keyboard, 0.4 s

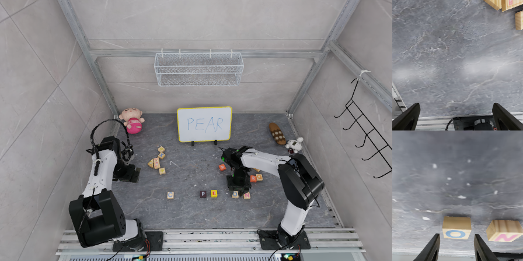R 195 859 313, -2 94 -33, 100 2 0, 42. L -303 771 344, 0 100 1, 100 0 -9, 93. Camera 884, 1 77 63, 100 -1 0

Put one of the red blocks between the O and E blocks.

R> d8 r21 w8 i5 q12 j1 z11 L> s1
